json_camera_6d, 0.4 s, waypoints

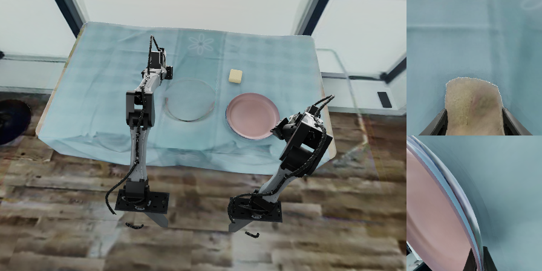R 321 -18 1086, -42 2 91, 57 78 25, 9. L -205 -340 1254, 5 -34 94, 100 7 -2, 63. Camera 986, 2 -46 -89
{"right": {"position": [0.321, -0.018, 1.086], "rotation": [0.708, -0.619, 0.338, 0.568, 0.785, 0.248], "gripper": 0.009}, "left": {"position": [-0.205, -0.340, 1.254], "rotation": [0.055, -0.939, -0.338, 0.997, 0.067, -0.024], "gripper": 0.063}}

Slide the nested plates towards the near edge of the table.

{"right": {"position": [0.323, -0.022, 1.084], "rotation": [0.716, -0.621, 0.320, 0.569, 0.784, 0.248], "gripper": 0.000}, "left": {"position": [-0.205, -0.346, 1.251], "rotation": [0.055, -0.932, -0.358, 0.998, 0.065, -0.017], "gripper": 0.058}}
